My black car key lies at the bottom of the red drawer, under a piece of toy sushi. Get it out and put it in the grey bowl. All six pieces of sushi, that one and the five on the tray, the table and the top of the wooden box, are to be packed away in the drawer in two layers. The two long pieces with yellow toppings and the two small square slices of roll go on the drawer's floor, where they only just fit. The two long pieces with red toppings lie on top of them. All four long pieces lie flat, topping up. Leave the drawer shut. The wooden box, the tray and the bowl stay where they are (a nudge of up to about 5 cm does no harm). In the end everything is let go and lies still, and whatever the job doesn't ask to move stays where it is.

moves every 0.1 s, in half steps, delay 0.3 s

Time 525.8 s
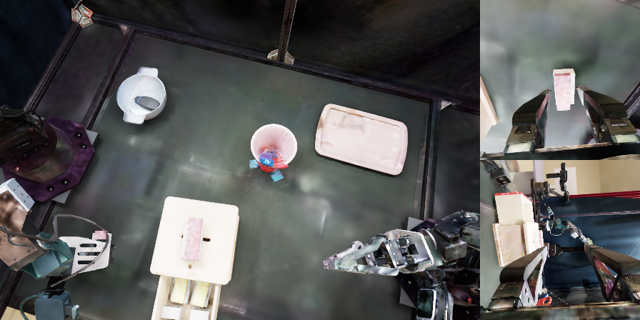C571 R530626253403501477498400500058 L418677262501600499400501501040

L504496501500498500484
L506496500498498499489
L506496500498498499489
L504498499500500500489
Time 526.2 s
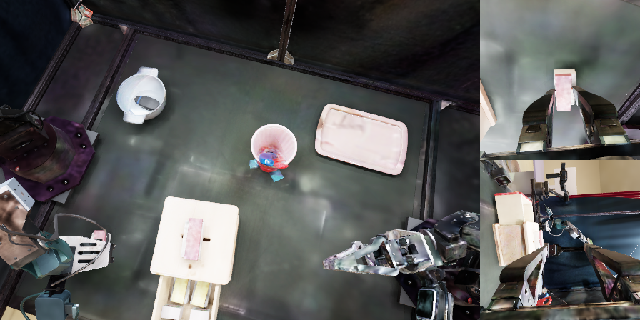C571 R530626253403501477498400500058 L417677262501600499400501501024

hold
hold
L501478498
L501458498
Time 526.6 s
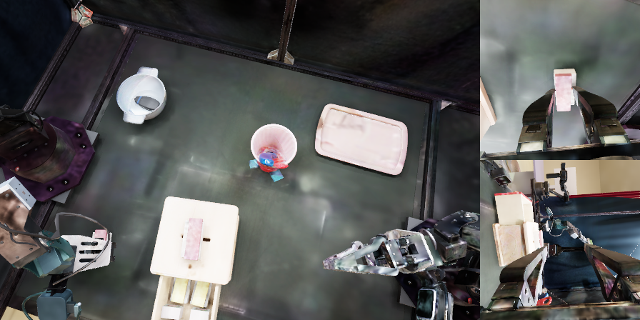C571 R530626253403501477498400500058 L418677263501600499400501500024

L516426489
L526406482
L557394467498506499490
L580392454498508499490
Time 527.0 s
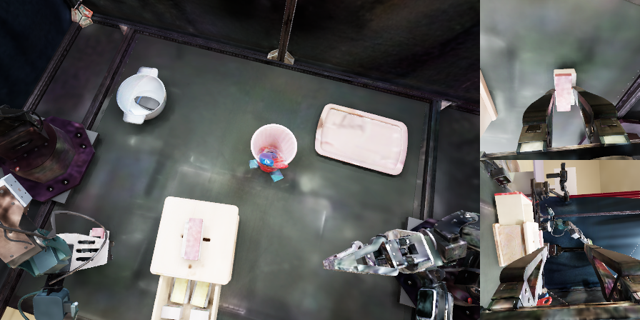C571 R530626253403501477498400500058 L418673263500600500400500500024

L597396447498508499490
L603402445500508500490
L611420439500510500490
L620438434500510500490
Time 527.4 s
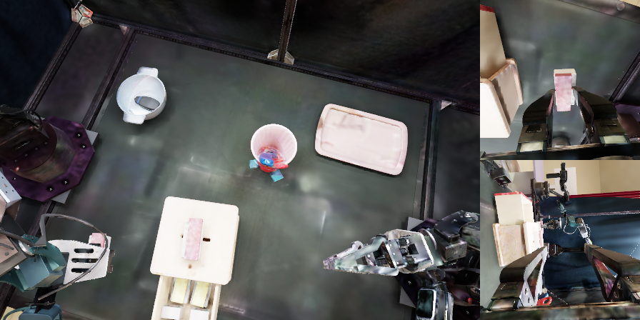C571 R530626253403501477498400500058 L428655258501600499400501504024

L624464433498510499490
L627484434498510499490
L603506445498508499490
L578520454
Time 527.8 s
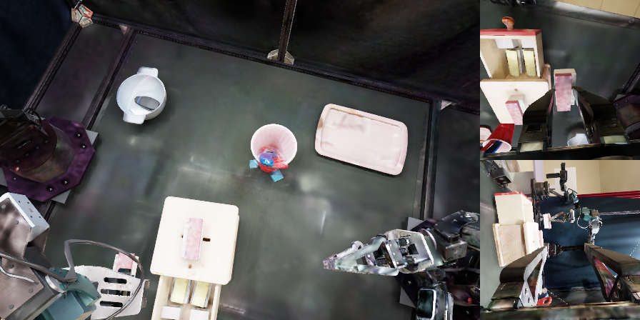C571 R530626253403501477498400500058 L447642247501600499400501510024

L544530473
L522534483
L510518491
L503506495
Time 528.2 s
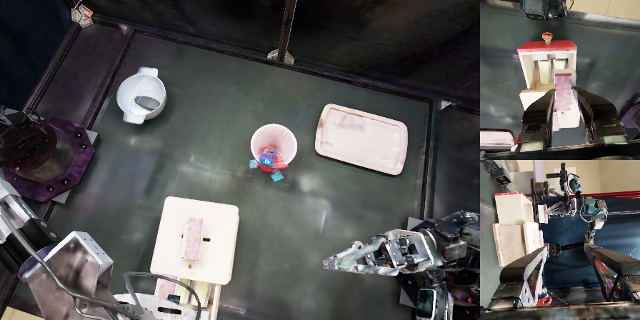C571 R530626253403501477498400500058 L464645239501600500401501513024

hold
hold
hold
hold
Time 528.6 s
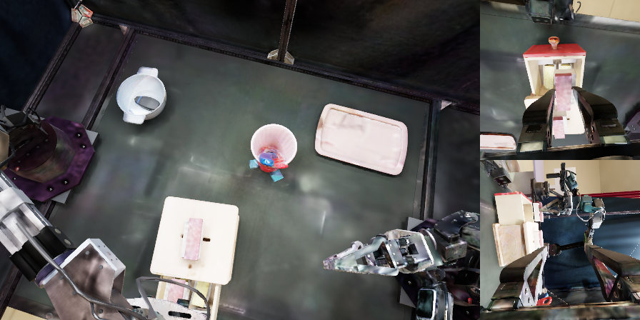C571 R530626253403501477498400500058 L466648238502600499401502514024

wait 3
L495514497500500508490
L489530497500500515490
L491548498501500512490
L498554499
L498552499
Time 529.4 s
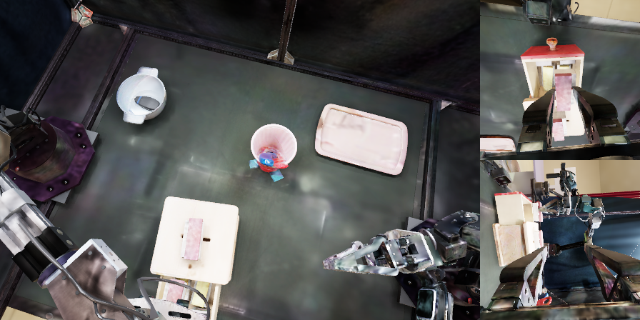C571 R530626253403501477498400500058 L465650237499600498401499514024

L498546501
L502534506
L501528510
L502516520
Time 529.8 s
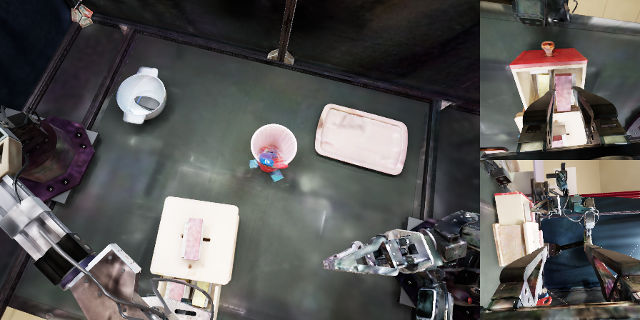C571 R530626253403501477498400500058 L464658237495600499401495514024

L503508526
L504502528
L506498527
L503500518
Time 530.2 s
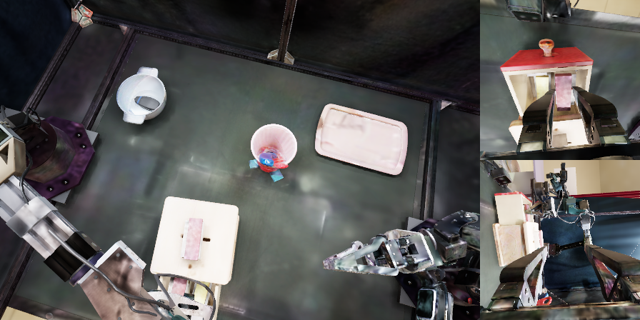C571 R530626253403501477498400500058 L464663239494600499401495514024

L502506508
L501506504
L499504502
L499502502
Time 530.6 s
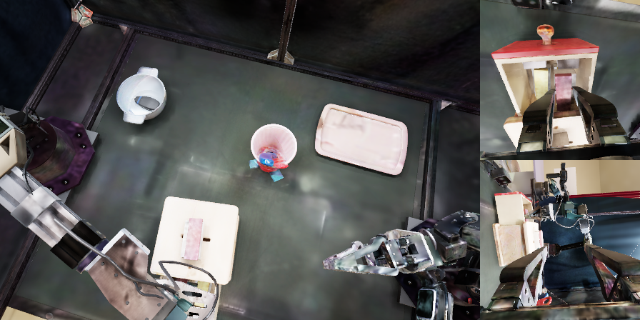C571 R530626253403501477498400500058 L465664243494600499401495514024

L499502502
hold
hold
L499502502
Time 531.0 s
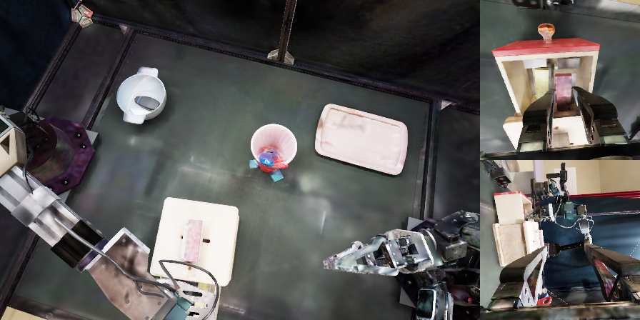C571 R530626253403501477498400500058 L466664243495600498401495514024

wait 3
L499500502500500500514
L499502502500500500506
hold
L501496498
L501496496
L501496496
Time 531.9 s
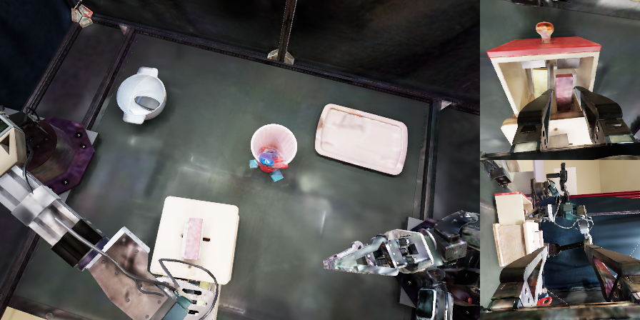C571 R530626253403501477498400500058 L465665244495600499401495514031

L501496496
L503484497
L503472495
L507460494
L512452490
L520434484495502489500
L527422480494502485500
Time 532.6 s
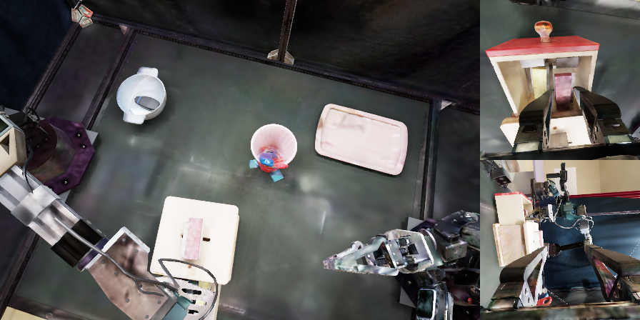C571 R530626253403501477498400500058 L465664244494600500401494514030

L531402508496502487514
L530394539497502490514
L532380574498502492508
L539374599498500494500
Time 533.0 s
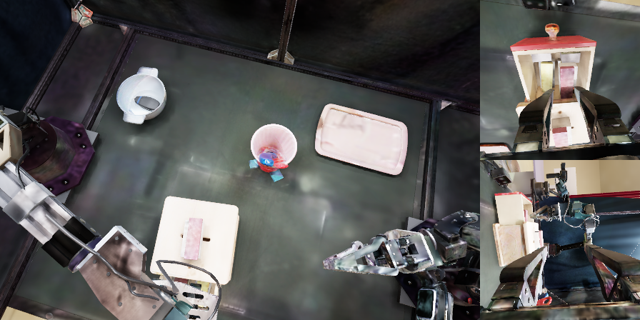C571 R530626253403501477498400500058 L468655243497600499401497515032

L537390600
L532410589
L519462553
L512502526
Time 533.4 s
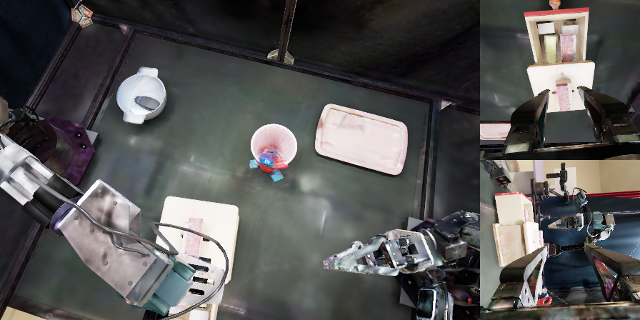C571 R530626253403501477498400500058 L472638256499600499402499517043

L504514507
L501510502
hold
hold
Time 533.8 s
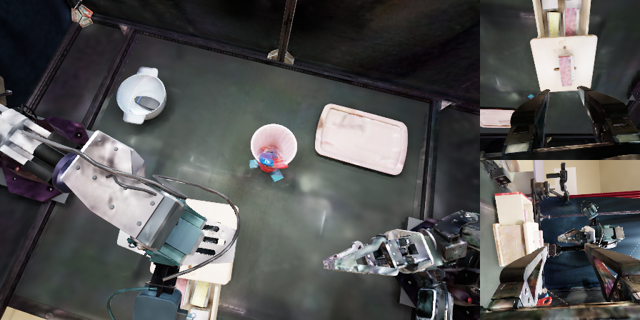C571 R530626253403501477498400500058 L476632265500600499401501516043

hold
hold
L498496501
hold
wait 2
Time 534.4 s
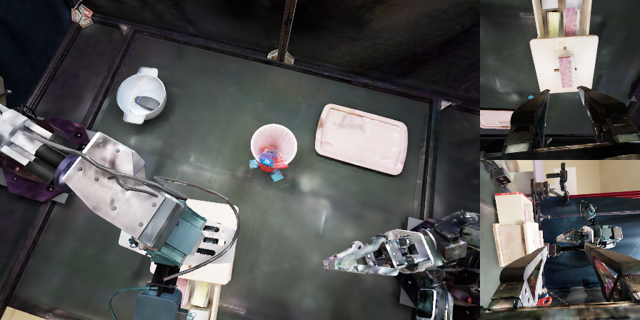C571 R530626253403501477498400500058 L476633265501600499401501517043

hold
L496518499500496500500
L489538499500492500500
L489556497500490500500
L487562498500490500500
L489556497500494500500
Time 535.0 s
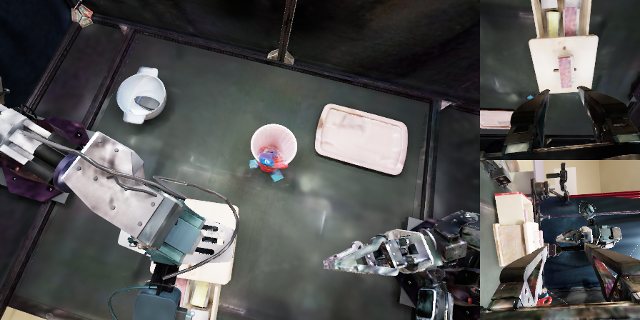C571 R530626253403501477498400500058 L475635265501600499401501516043

L492546494
L494538493
L496538495
L496526495
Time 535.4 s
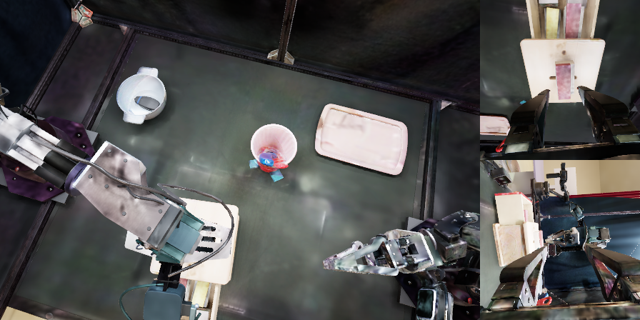C571 R530626253403501477498400500058 L474645266501600499401501511043

L499516496
L496508495
L496508495
L496508495
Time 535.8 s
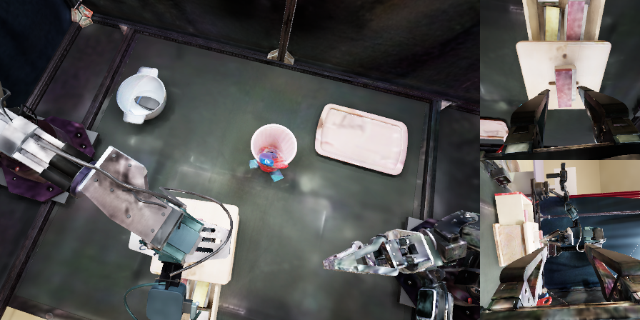C571 R530626253403501477498400500058 L474649266502600498401502511043

L496508495
L498506494
L499506498
L500506500
L499506498
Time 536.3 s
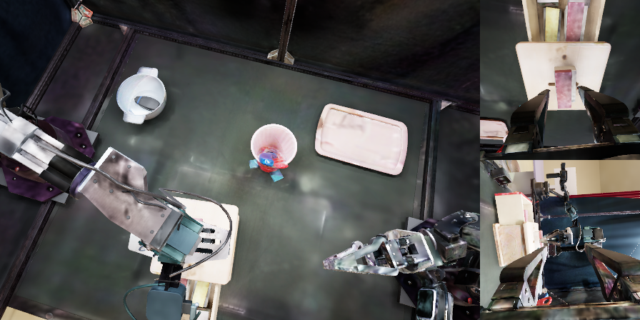C571 R530626253403501477498400500058 L474649265502600498401502511043

hold
hold
hold
hold
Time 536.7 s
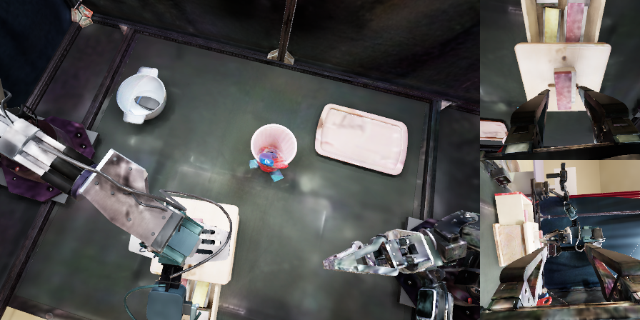C571 R530626253403501477498400500058 L473650265501600499401501510043

hold
L500500500500500500470
L500498500500498500470
L500498500500500500482
L500500500500500500489
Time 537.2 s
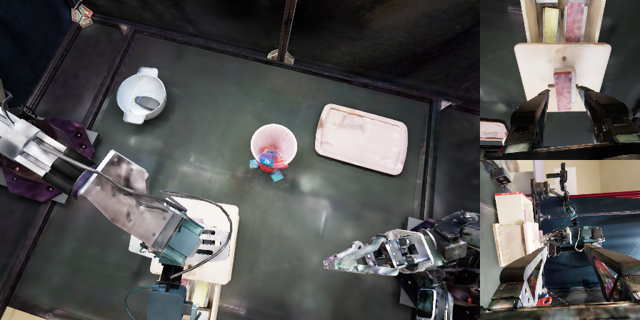C571 R530626253403501477498400500058 L473650265501600499401501510037

L500500500500500500489
L500500500500500500489
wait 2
L500478500
L500456500
L505438467498502494490
L508428435497502490490
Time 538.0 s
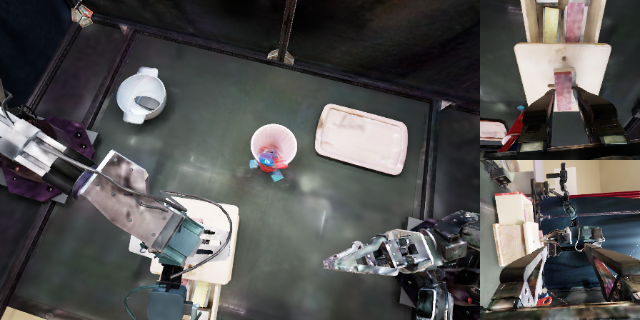C571 R530626253403501477498400500058 L473650265501600499401501510024

L508452391498506486490
L509482364497510484490
L508508377497510484490
L506520400496506487490
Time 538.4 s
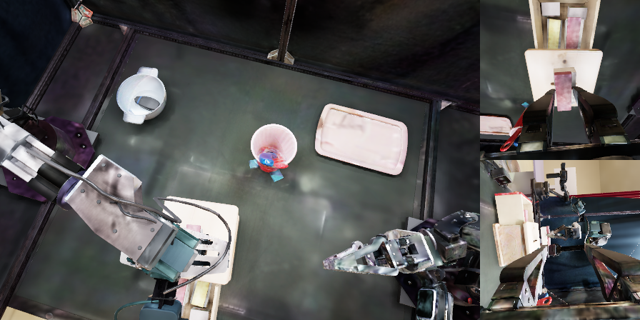C571 R530626253403501477498400500058 L474642259503600499401503510024

L509528445497502490490
L512532476498500494490
L511518495
L506508500
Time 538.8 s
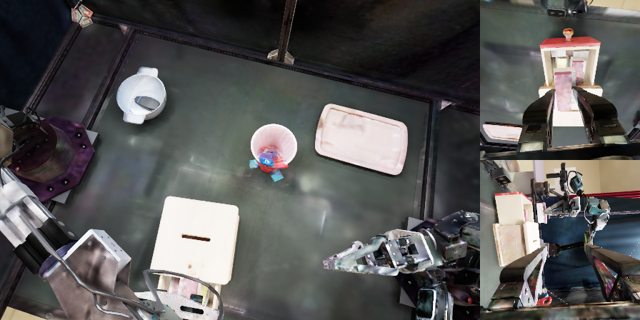C571 R530626253403501477498400500058 L473645239509600498402509516024

L506500505
L504500505
L504498505
L504498505
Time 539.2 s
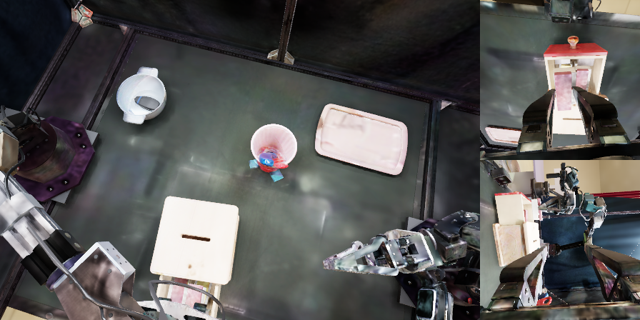C571 R530626253403501477498400500058 L474648236511599497402511516024

L503498503
L503496503
L501496502
hold
hold
hold
L502496499
hold
L502496501
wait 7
L499512498498500499490
L499524498497500497490
L498536501497500497490
L498540501497500497490
L498542501497500497490
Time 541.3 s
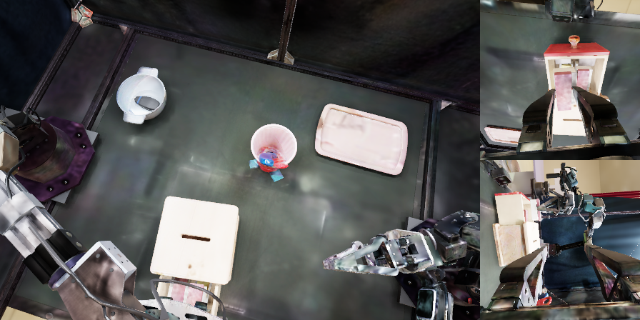C571 R530626253403501477498400500058 L474649237512599497402512516024

L498542501497500497490
L499534502
L498530501
L502524506
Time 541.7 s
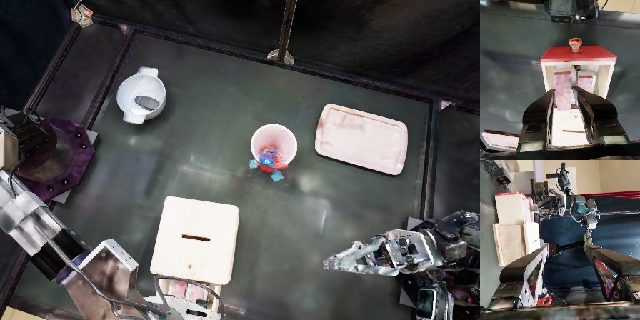C571 R530626253403501477498400500058 L474656236513599495402514516024

L503520512
L504514520
L503508526
L504502528
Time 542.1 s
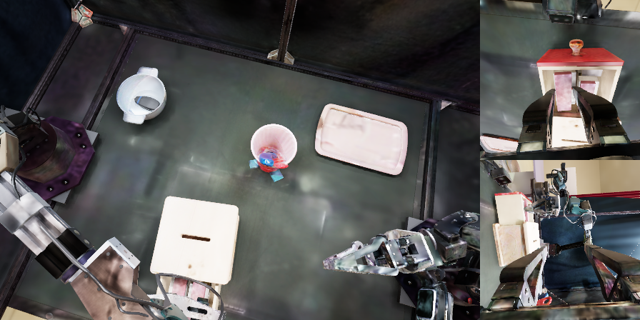C571 R530626253403501477498400500058 L474661237515599494402515515024

L503500526
L503502516
L500502508
L497508503
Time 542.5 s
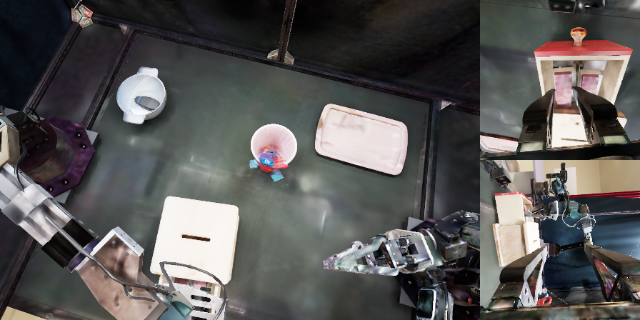C571 R530626253403501477498400500058 L475662241514599494402515514024

L496512501
L498514501
L498516501
L498514501
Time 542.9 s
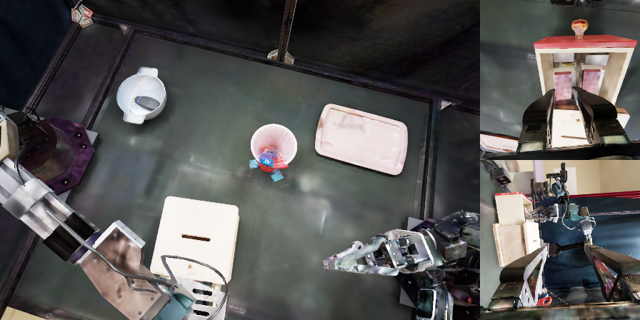C571 R530626253403501477498400500058 L476662243515599494402515514024

L498512501
L498510501
L498510501
L498510501
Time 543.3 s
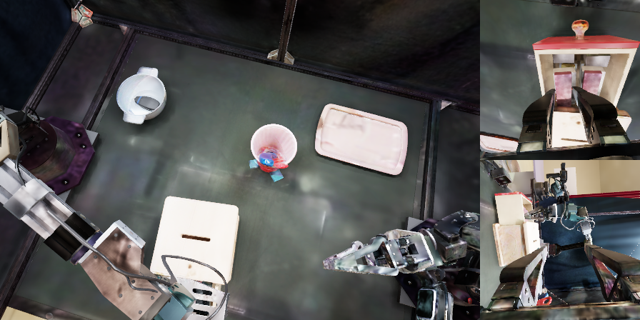C571 R530626253403501477498400500058 L476663242515599494402516514024

L498510501
L498508501
L498510501
L498510501
L498510501
L498506501
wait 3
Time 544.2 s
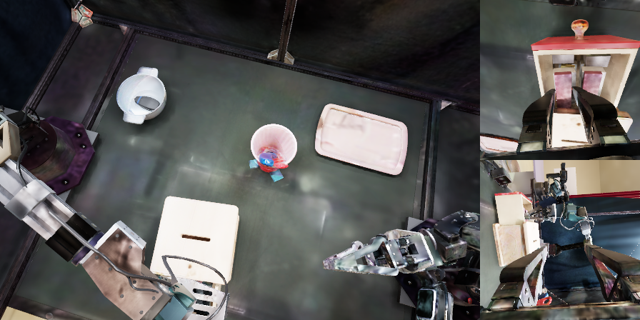C571 R530626253403501477498400500058 L476664243515599494402515515024

hold
L500498500500502500514
L500498500500502500505
hold
hold
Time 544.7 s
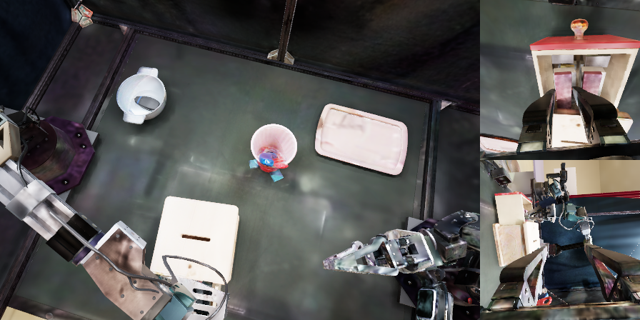C571 R530626253403501477498400500058 L475664243515599494402515515025

hold
hold
hold
L500490500
